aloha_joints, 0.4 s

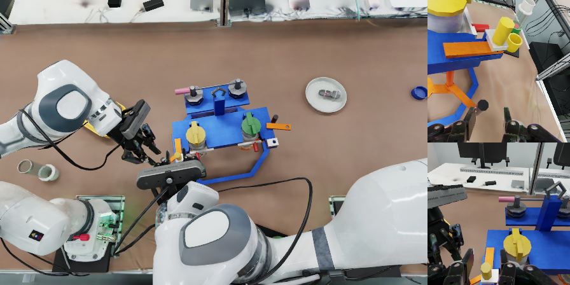R joints 72 16 26 -100 -68 104 112, 149 138 376, 82 17 -54, 19 -98 -2, 36. L joints -25 -33 -6 -161 -48 112 91, 178 237 248, -40 -52 -75, -92 21 34, 36. Camera -14 30 934, 33 2 -94, 0 -100 -2
[-0.432, -0.583, -0.109, -2.812, -0.843, 1.962, 1.583, 0.42, 1.261, 0.273, 0.454, -1.739, -1.188, 1.808, 1.946, 0.42]

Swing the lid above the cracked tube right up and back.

[-0.399, -0.565, -0.092, -2.782, -0.796, 1.965, 1.583, 0.42, 1.208, 0.126, 0.457, -1.896, -1.078, 1.871, 1.921, 0.43]
